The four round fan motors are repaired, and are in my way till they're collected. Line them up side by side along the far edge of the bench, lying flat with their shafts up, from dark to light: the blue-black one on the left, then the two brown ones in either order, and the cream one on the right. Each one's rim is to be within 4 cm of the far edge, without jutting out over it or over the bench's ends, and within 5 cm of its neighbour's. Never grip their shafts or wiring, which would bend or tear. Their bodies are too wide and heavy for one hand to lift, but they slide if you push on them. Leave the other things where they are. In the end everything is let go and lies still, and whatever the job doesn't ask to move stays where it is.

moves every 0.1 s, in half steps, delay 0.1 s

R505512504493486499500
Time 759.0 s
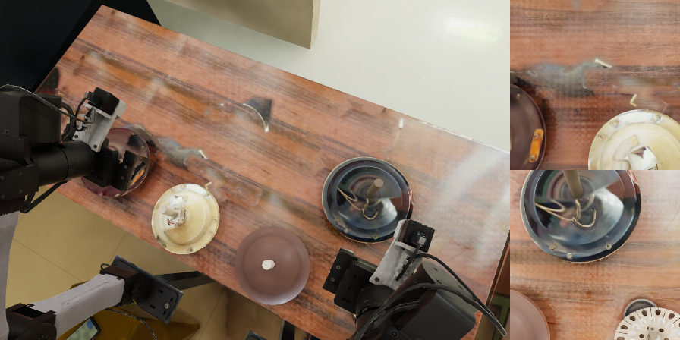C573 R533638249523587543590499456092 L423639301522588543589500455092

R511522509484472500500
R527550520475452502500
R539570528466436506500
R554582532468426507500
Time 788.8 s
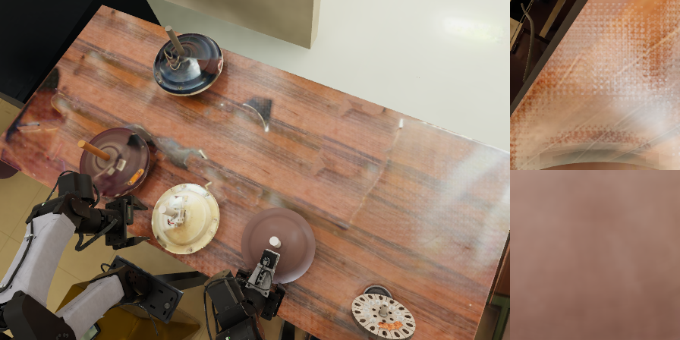C573 R484710244520588542592498460066 L405705275535593505485501599075

R524434674544478500500
R529430683545478499500
R534430690545480499500
R536428694545480499500
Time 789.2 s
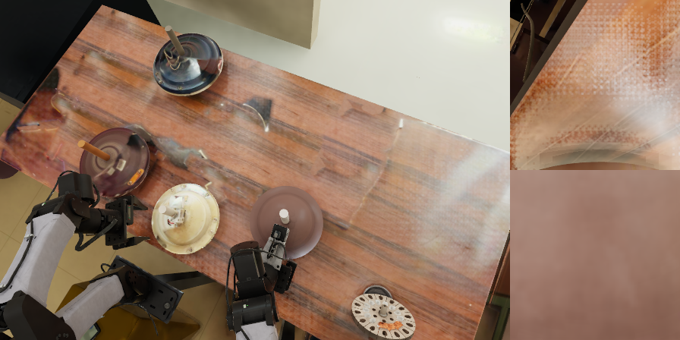C573 R490710258518588543593499465066 L405705275535593505485501599075

R538428694545482499500
R541430694544484498500
R540434690542484496500
R539438687539486497500
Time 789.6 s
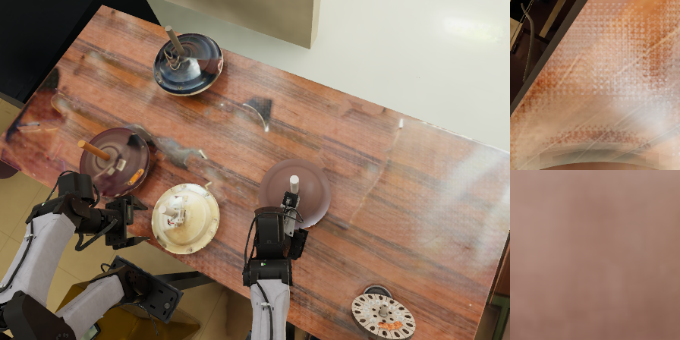C573 R497710276515588544595499469066 L405705275535593505485501599075

R539444678537486497500
R541448670533488499500
R539450666531490497500
R538450660531490497500
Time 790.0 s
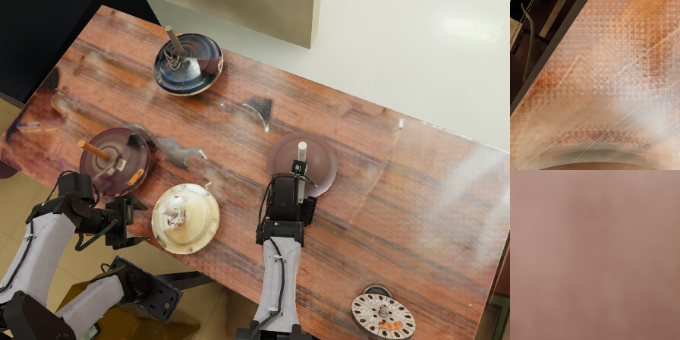C573 R502710294513588546596500472066 L405705275535593505485501599075

R537452656528492498500
R536456650528492498500
R534458643527494499500
R533460638527494499500
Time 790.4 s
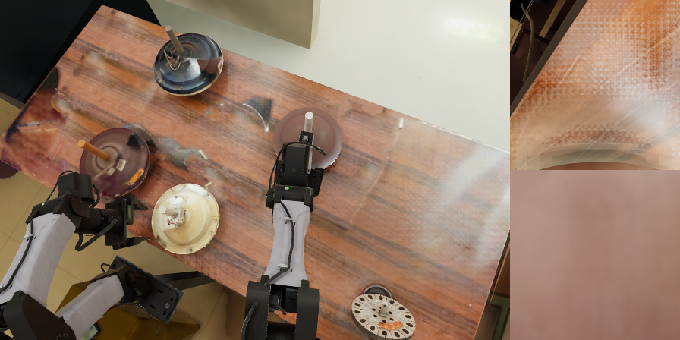C573 R507710311513587547597500474066 L405705275535593505485501599075

R531460625525494498500
R529462615525496498500
R526464603525496498500
R523464595524496499500
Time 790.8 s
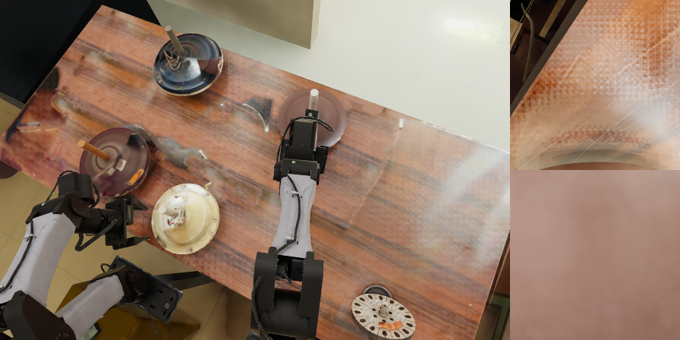C573 R511710324512587549597500475066 L405705275535593505485501599075

R522466589524496499500
R522466586524496499500
R521464580525498498500
R520462576528498498500
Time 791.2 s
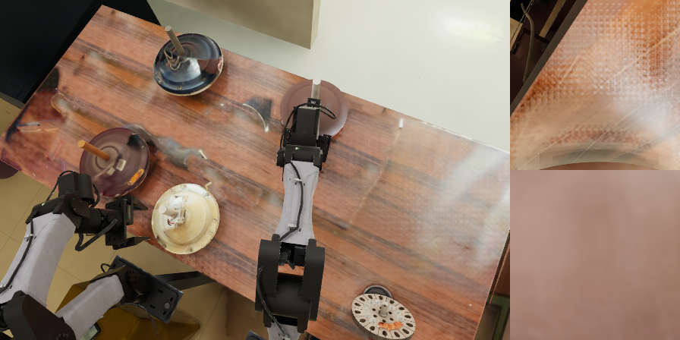C573 R512710331512587549597500476066 L405705275535593505485501599075

R519464565528498498500
R515464560527498499500
R508472528520500498500
R501480498513500500500
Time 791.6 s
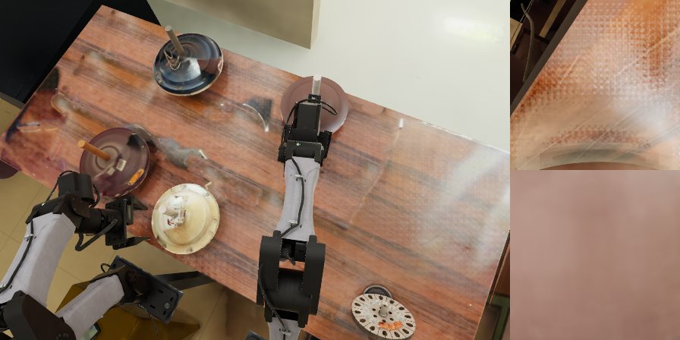C573 R513710332512586549597500476066 L405705275535593505485501599075

R493482458508504499500
R486478420500506500500
R491470443501504498500
R497466487508502499500
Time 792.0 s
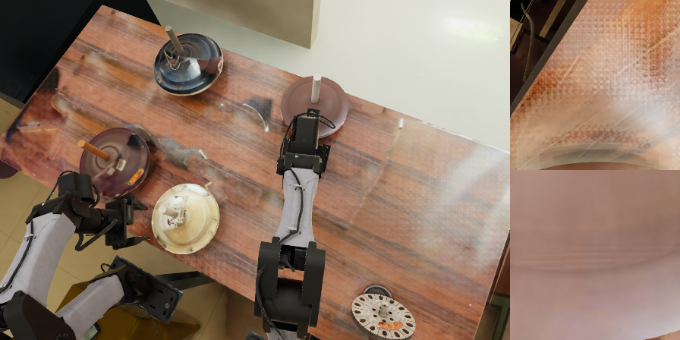C573 R511713323512589544597499475066 L405705275535593505485501599075

R502476510508502499500
R502488507506500500500
R500488506506500500500
R500488506506500500500
R500488506506500500500
R500488506506500500500
R500488506506500500500
R500488506506500500500
R500490506
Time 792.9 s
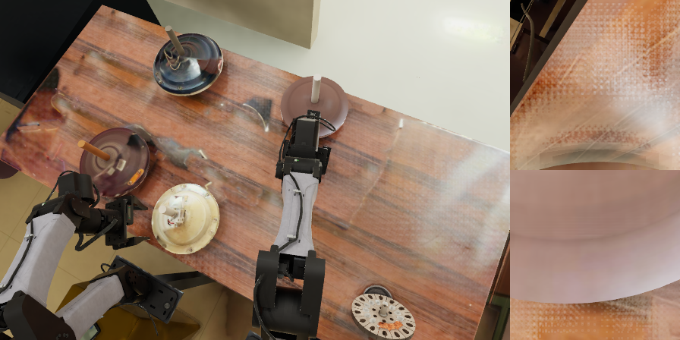C573 R512710322513588546597499475066 L405705275535593505485501599075

R500490506
R499492502
R500492500
R500494500
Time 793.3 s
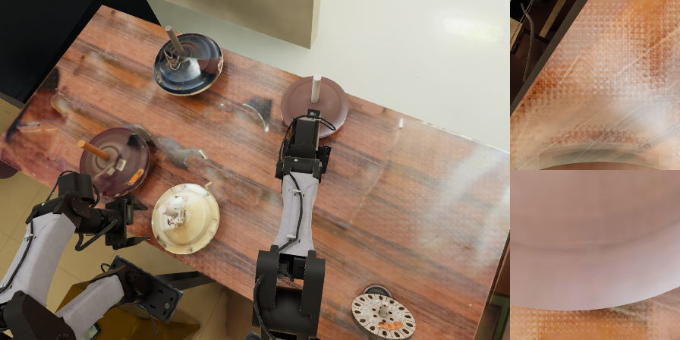C573 R512710323513587547597499475066 L405705275535593505485501599075

R500494500
R498494499
R498494499
R498494499
R498494499
R498494499
R500494500
R500492500
R502494501
R500496500
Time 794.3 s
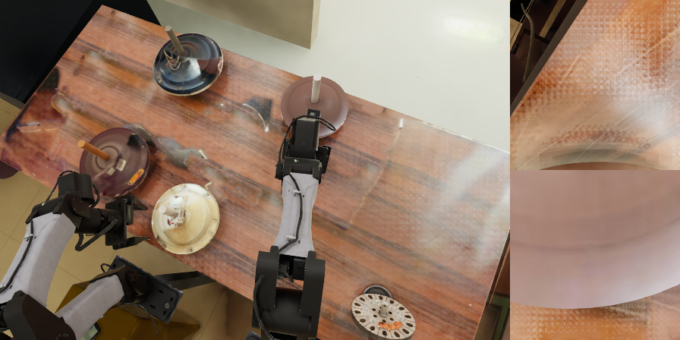C573 R512710323513587547597499475066 L405705275535593505485501599075

hold
hold
R502490476497516500500
R504482451494530498500
R492470413491546495500
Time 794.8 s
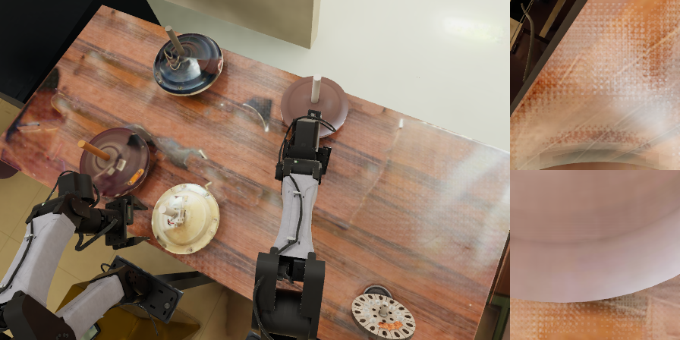C573 R512709321515587547596499472066 L405705275535593505485501599075

R477464387488556495500
R463474360487558494500
R459484346486558491500
R461498334486556488500 L509510505497498500500
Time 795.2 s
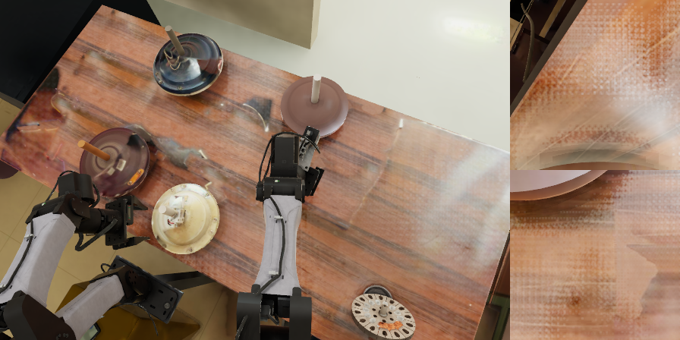C573 R507702306526587541587497452066 L405705275535593505485501599075

R464502334489554485500 L519520511497494500500
R467502334493548484506 L532524514496498502500
R470500334497542479506 L538528514495498503500
R474498335501534480505 L540524508494498500500
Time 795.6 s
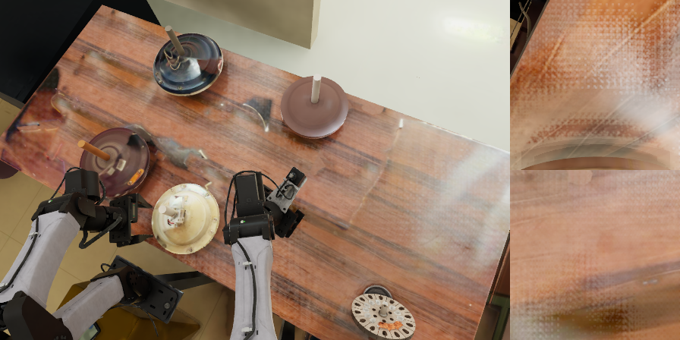C573 R497700282538586534576492435070 L409706277535594504488500599075

R476498336504528480500 L539520506494496500500
R480498343507518482500 L551512517498496493500
R484500348508510484500 L572502532504496485500
R491502370509504486500 L599492547509498476500
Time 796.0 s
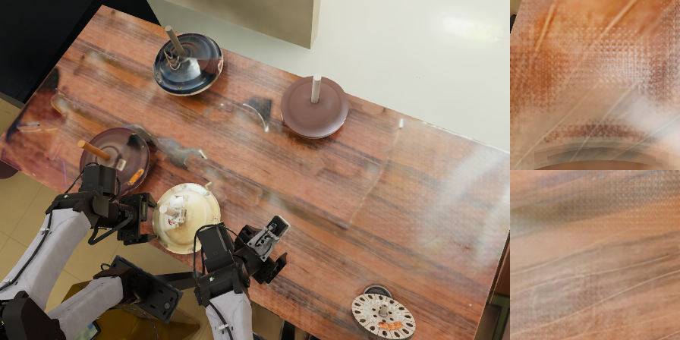C573 R488699259543582538571495430073 L412707277528596500492503600075

R497504388506500490500 L619484558512502471500
R506504411503498490500 L636484562513508469500
R512506424501494490500 L648484564512512471500
R516506440497494487500 L660484561510518469500
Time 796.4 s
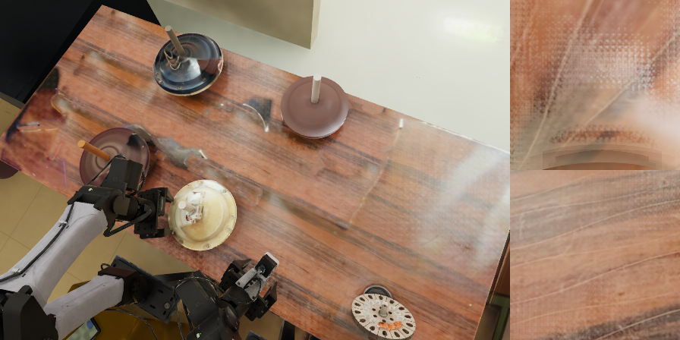C573 R482699244538579548575504434073 L424708280528596499499502600075

R519506453496494486500 L668484557509524468500
R516506469490496487500 L673482549506530468500
R514508477487498487500 L678482540504534467500
R517508483487500487500 L678484524499534467500
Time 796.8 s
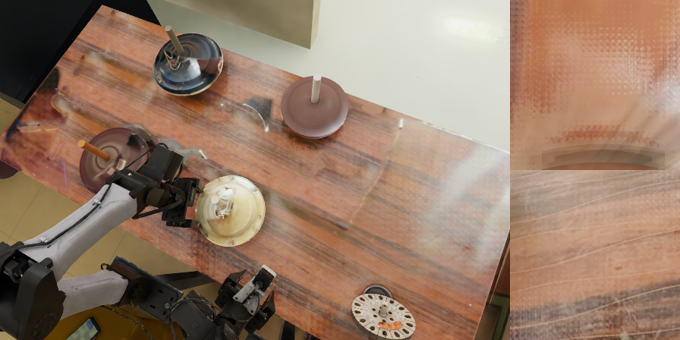C573 R480699240534578552578507438073 L443708286530595494515501599075

R517508483487500487500 L678486508493536471500
R517508483487500487500 L676488496490538471500
R517508483487500487500 L672490485489540473500
R517508483487500487500 L663490477489540473500
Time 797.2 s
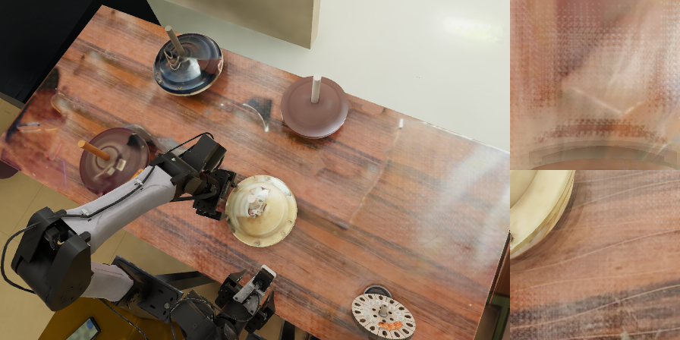C573 R480699240534578552578507438073 L464707289530594488534502594075

R516508484487500487500 L653494469489542473500
R513504487491500489500 L636496465489538475500
R508500494494500495500 L625496463488536477500
R504498495 L609498461488530480500
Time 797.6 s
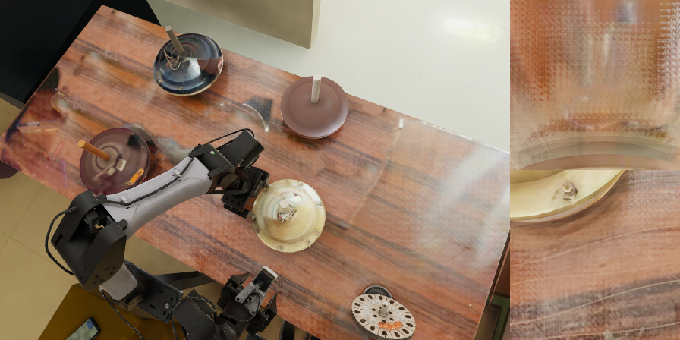C573 R482700238537579549578501438073 L481707288531593482549501587075

R503498497 L599500460487528481500
L586500463488524480500
L579500465488520480500
L567502467488516480500
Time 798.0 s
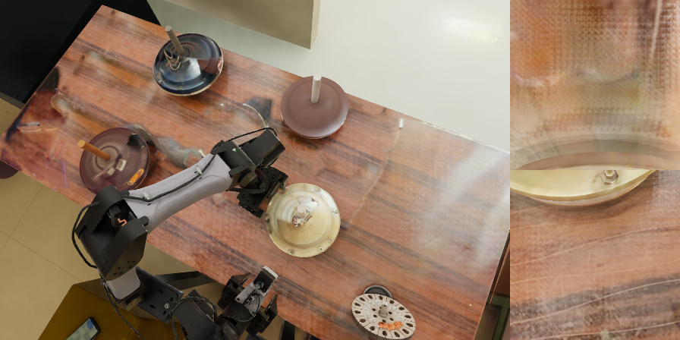C573 R482700238537579548578501438073 L490706288530593478557501582075

L558502468489512483500
L534504479490508487500
L513506490492504491500
L484502497493504496500
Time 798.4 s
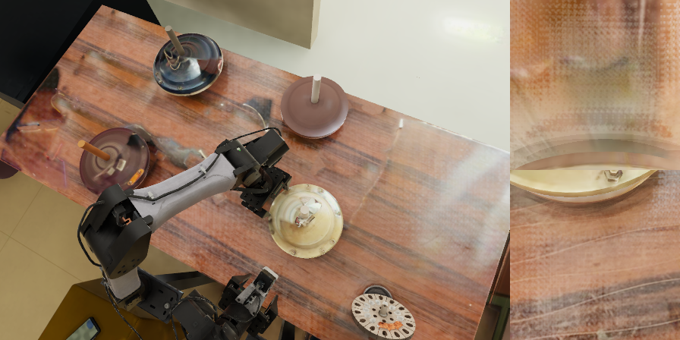C573 R483700238538579548578500438073 L491706287530593478559501581075

R497498503 L456500505494502500500
R497496503 L466504506496500502500
R497498503 L478510508
R497498503 L493508499
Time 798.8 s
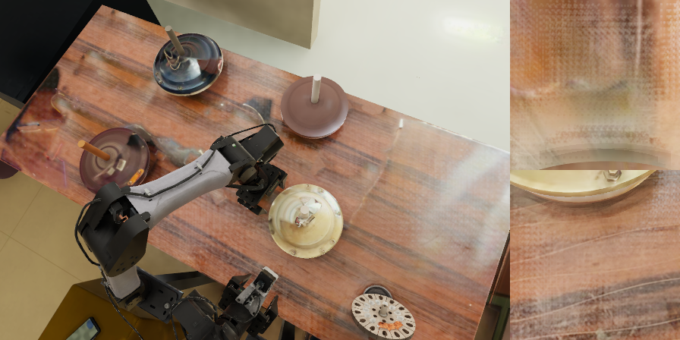C573 R483700238538579547578499438073 L488707289529593477559501581075

R496498502 L497508495
R496498502 L497508495
R497498503 L497508495
L497508495
L497508495
R496498502 L497508495
R496498502 L497506495
L497508495
L497506495
L497508495
L497508495
L497508495
L497506495
L497508495
L497506495
L497506495
L497506495
L497508495
L497506495
L497506495
L497506495
L497506495
L497506495
L497506495
L497506495
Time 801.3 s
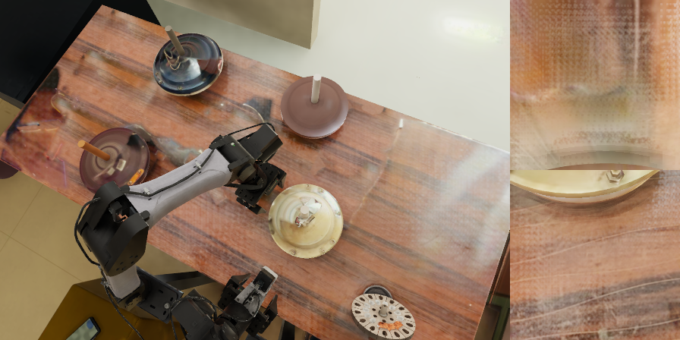C573 R482700238538579547578500438073 L488707290529593477559501581075

L498506496
L498504499
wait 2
L493490528513506503500
L483476554525514505500
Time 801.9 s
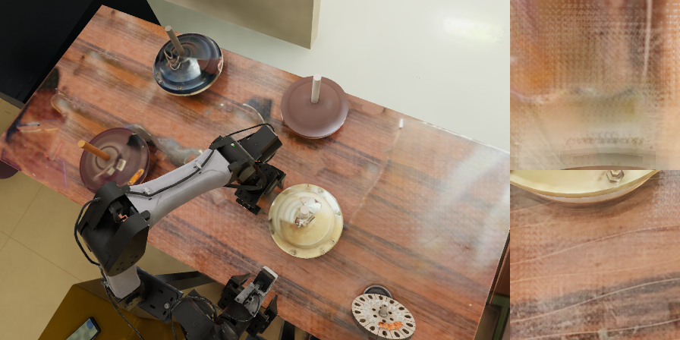C573 R482700238538579547578500438073 L488707289529593476559502580075

L473474600541524511500
L471476640553530511500
L471484674567536514494
L470496686573538519494
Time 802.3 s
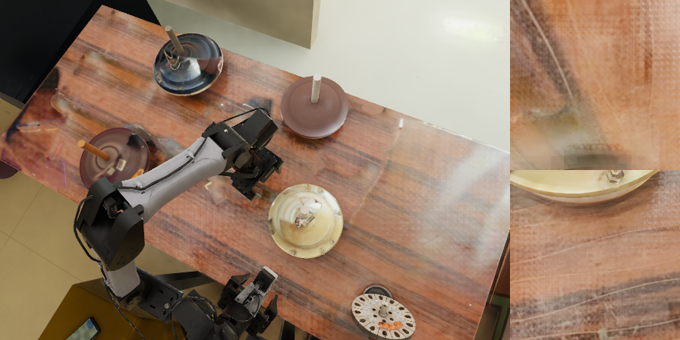C573 R482700238538579547578500438073 L485703302528595488567490574074

R500494528512504495500 L468498687574540523486
R498488558523508491500 L471494690575542526489
R507494592533516483500 L473488694575542529484
R516500618541524479500 L472484698577540533489
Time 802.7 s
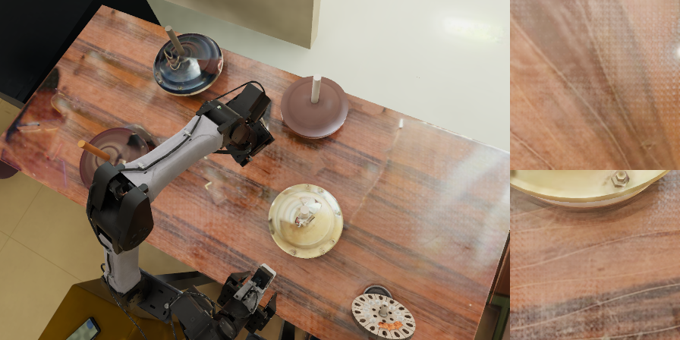C573 R482700241542578548577498437073 L480704325519598511580479555057

R523506616539526478500 L471484697577538536483
R524508609538524480500 L468480697576534540489
R521504593535520483500 L467476699576530543487
R520502579531516484500 L465472700576528546492
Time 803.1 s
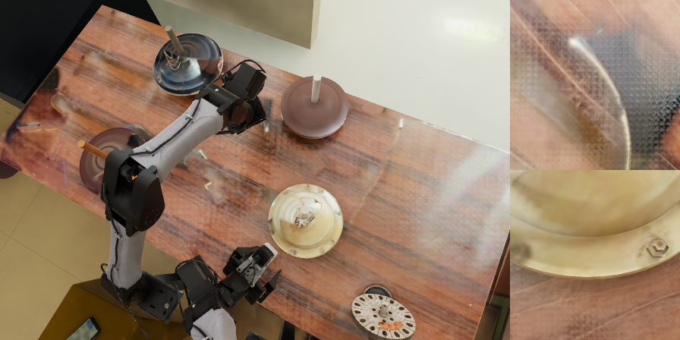C573 R486705254556567548568495427073 L475706349509593535592479532037

R517500558524512486500 L465470695575522544500
R517498543517510489500 L464468689572518545500
R512498520512506495500 L467470670566512540500
R509500505508506499500 L471470653563506534500
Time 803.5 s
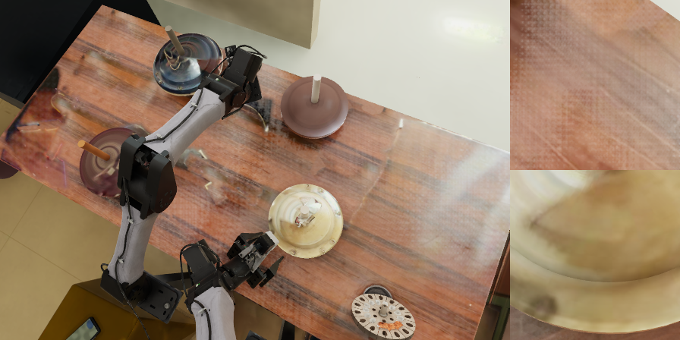C573 R488707261562561549563497423073 L469709373499582557599491514031

R507498501508504499500 L476472626555502528500
R508498499507502498500 L481472610550498521500
R508498499507502498500 L486472588541496513500
R508498499507502498500 L488470573536492507500
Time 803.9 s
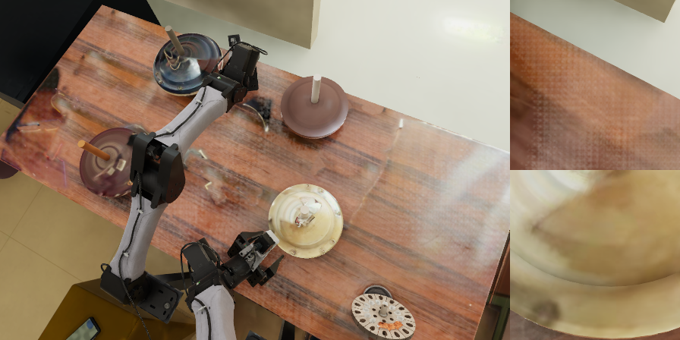C573 R488707262562561549563497422073 L465712387493572569600503508031

R508498499507502498500 L497460550530492499500
R508498499507502498500 L506454534524494494500
R510498498504502498500 L507454529522494492500
R511500496 L505456528521494494500
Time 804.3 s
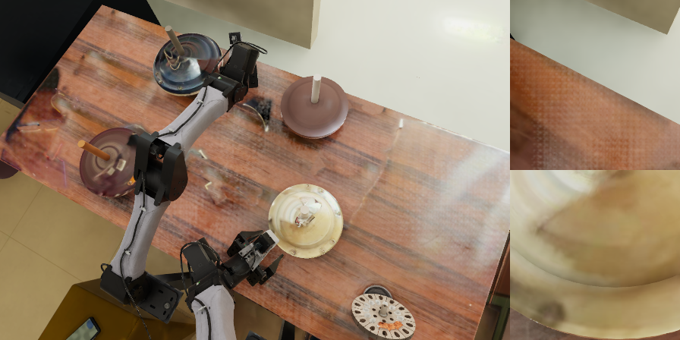C573 R488707262562561549563499422073 L465713390492569572600504507031

R511500496 L505456528521494494500
R511500496 L505456528521494494500
R509500495 L505456528521494494500
R509500495 L505456528521494494500
R511500496 L505458525521494494500
R509500495 L504462524518494494500
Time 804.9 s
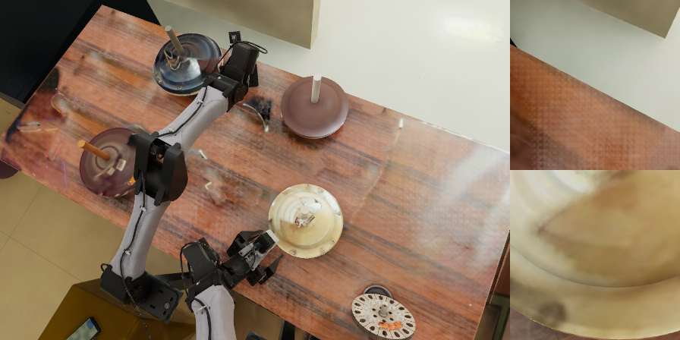C573 R488707262562561549563499422073 L465712391492567574600503507031

R509500495 L501468517514496496500
R511500496 L501474511510496498500
R511500496 L499476510510496498500
R509500495 L501478508507496498500
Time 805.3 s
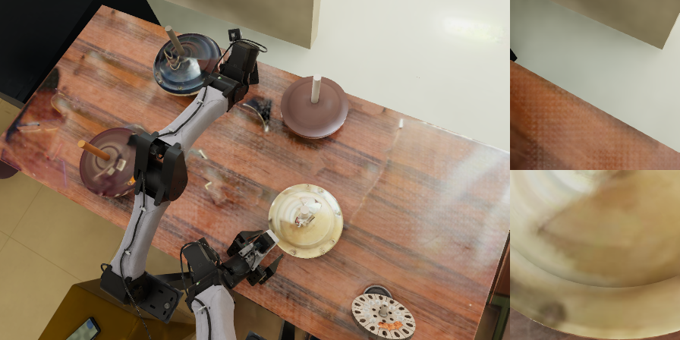C573 R488707262562561549563499422073 L466710393493565576600502508031

R509500495 L501478508507496498500
R511500496 L501478508507496498500
R511500496 L501478508507496498500
R509500495 L501478508507496498500
R509500495 L501478508507496498500
R511500496 L501478508507496498500
R509500495 L501478508507496498500
R509500495 L502480507507496498500
R509500495 L502484507505498497500
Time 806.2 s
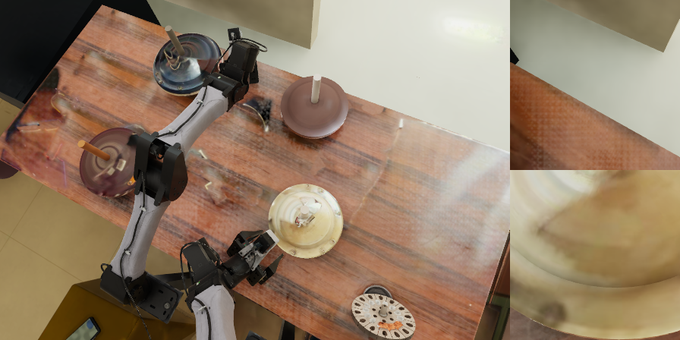C573 R488707262562561549563499422073 L465709393492564576600502509031

R509500495 L503490503
R511500496 L503490503
R511500496 L503490503
R508498496 L503490503
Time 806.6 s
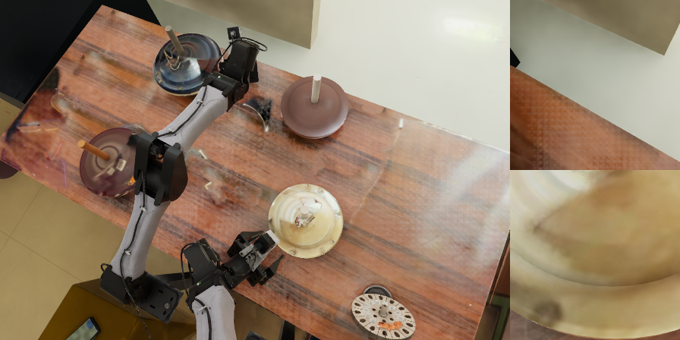C573 R488708262562561549563499422073 L465709394491563577600502509031

R506496500 L503492503
R506496500 L503492503
R506496500 L504492501
R506494500 L493482505503504497500
R506496500 L484472507505508497500
R506496500 L462474508505506497500
R506496500 L445472509504504498500
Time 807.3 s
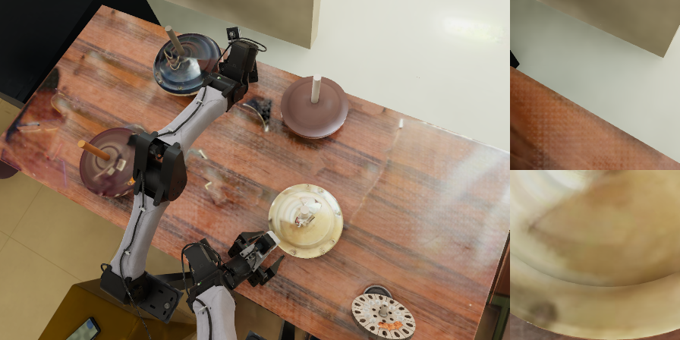C573 R488708262562561549563499422073 L464709394491563577600502510031

R506496500 L429468516504498501500
R506496500 L422468515505496504500
R506496500 L413476511502492507500
R504496501 L383482512501486511500
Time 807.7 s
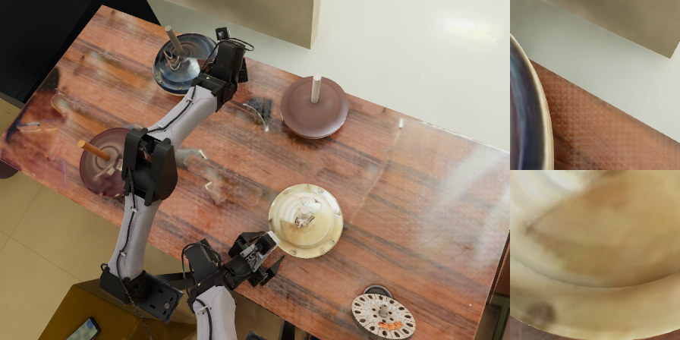C573 R489708261563560549563499422073 L458709394492563577600502510030

R502496501 L373484514501484511500
R502496501 L363484514500480513500
L356486513498476514500
L352490512497474513500
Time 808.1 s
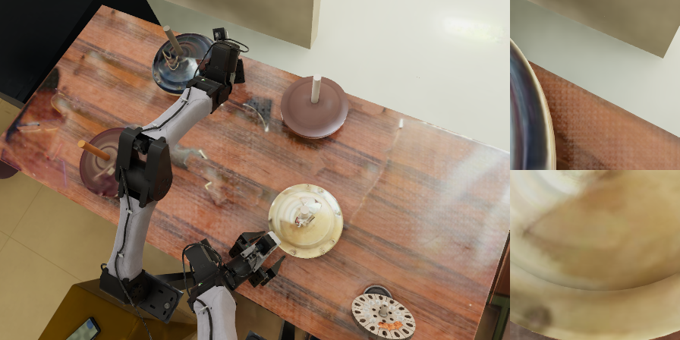C573 R489708261563560549562499422073 L456708394495562578600500506030

L362492509496476515500
L374496507496476515500
L417500503497482513500
L454504498498488509500
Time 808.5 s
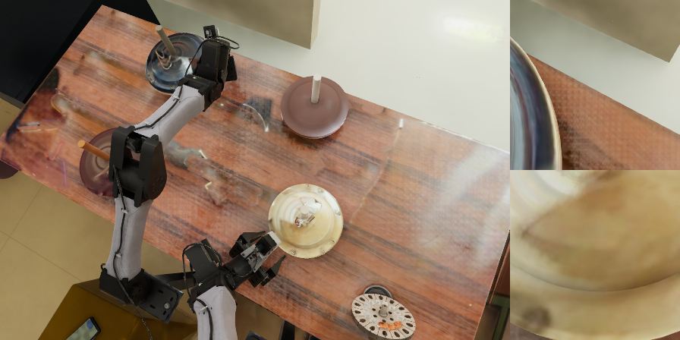C573 R489708261563560549562499422073 L451707395494562578600500508029

L491514492496490507500
L523522488496492505500
L522512490497494503500
L517512489497500500500
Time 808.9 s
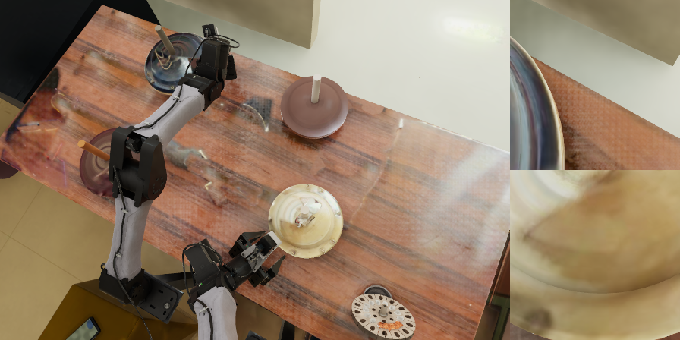C573 R489707262563560549562499422073 L451705396491560579599500511029

L513526485492504501500
L510530485490504502500
L510530485492504501500
L510530485492504501500
L510530485490504502500
L510530485492504501500
L510530485492504501500
L510530485492504501500
L510530485492504501500
L510530485492504501500
L509530486492504501500
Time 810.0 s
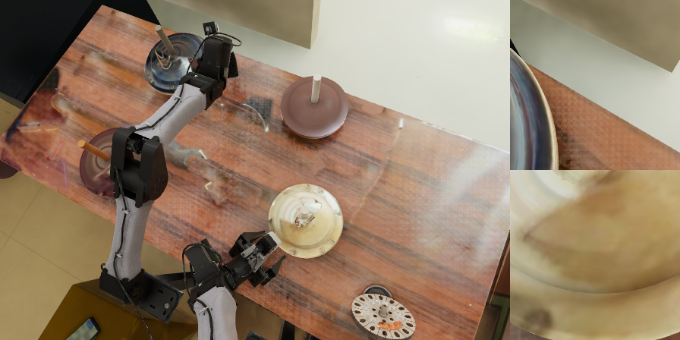C573 R489707262563560549562499422073 L451704396491560580599500512029

L509528486492504501500
L509522489494504500500
L508520491494502500500
L508520491494502500500
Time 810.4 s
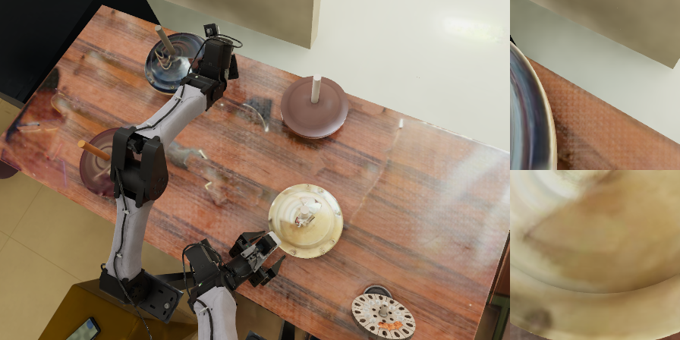C573 R489707262563560549562499422073 L451705395491560579599500511029

L508516494
L508516494
L505516494
L505514494
L505514494
L505514494
L505514494
L505514494
L505514494
L505512497
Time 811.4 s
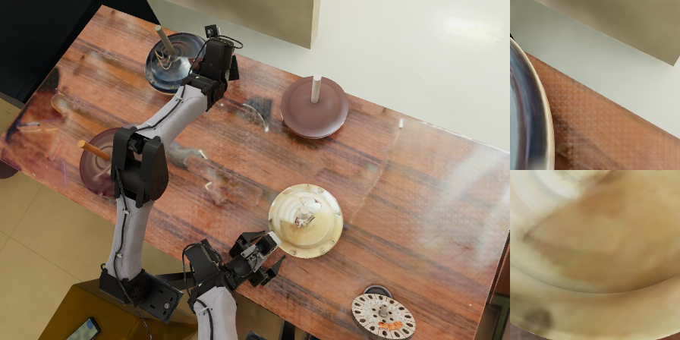C573 R489707262563560549562499422073 L452706395491561579599501511029

L504512498
L501510498
L503510500
L503510500
L496522505496500499500
L488534511496496499500
L470530511
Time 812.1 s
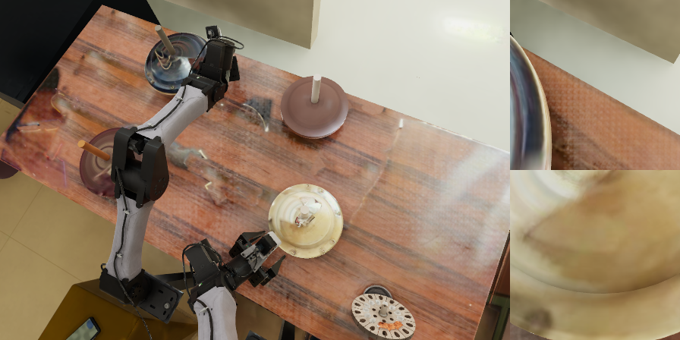C573 R489707262563560549562499422073 L452707394491562578599501511029

L450516513499496502500
L427484515503494505500
L401462519508488506500
L387452523509484508500
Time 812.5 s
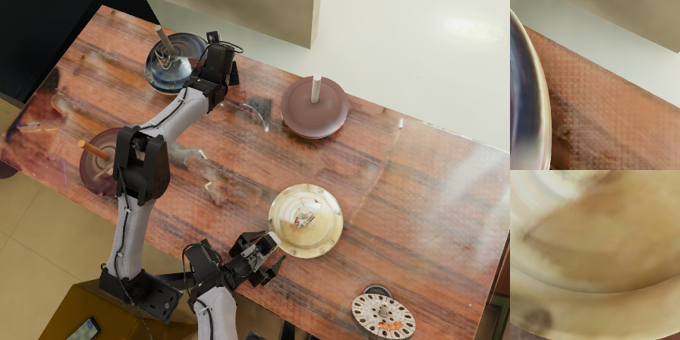C573 R489707262563560549562499422073 L451712393491565576599502511029

L364446525509478511500
L358448527509476511500
L349450528508472512500
L353450529509472511500
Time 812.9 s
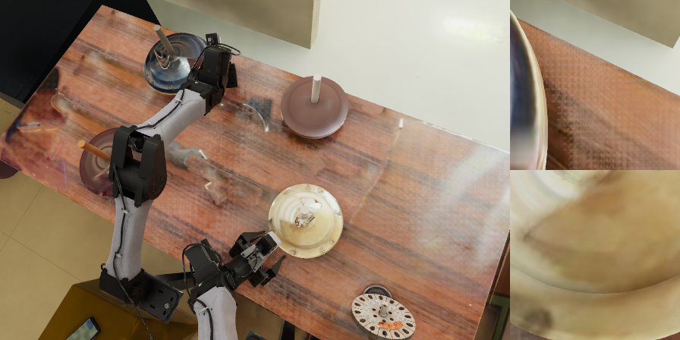C573 R489707262563560549562499422073 L450712392494565576600501507029

L359450528511472512500
L401456522509476511500
L445460516509482508500
L487464510510484503500
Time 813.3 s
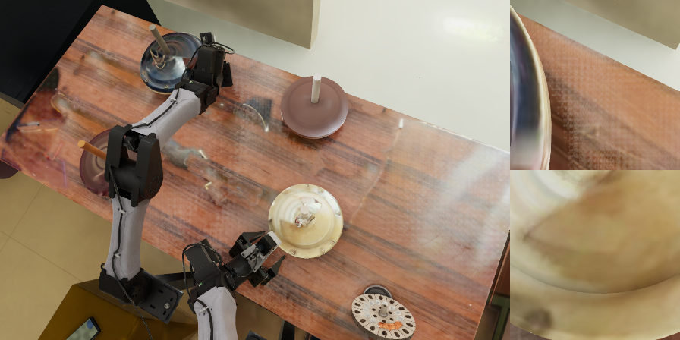C573 R489707262563560549562499422073 L447712393493565576600501508029

L525468505510486501500
L523468504508490499500
L518472507507496501500
L506484505
